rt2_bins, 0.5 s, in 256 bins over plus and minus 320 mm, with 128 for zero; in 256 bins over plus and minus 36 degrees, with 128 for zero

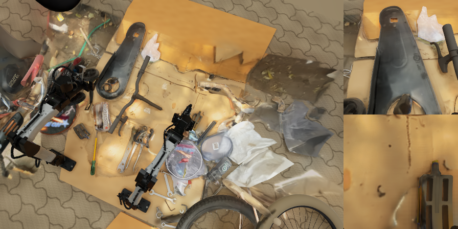R 604 -339 135, 66 2 -75, 5 -100 2, 88. L 556 258 267, 89 -3 -45, -3 -100 0, 81. Camera 374 -357 1244, 18 9 -98, 45 -90 0

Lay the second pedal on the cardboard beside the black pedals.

0 126 110 127 128 130 115 15 128 128 128 128 128 128 34
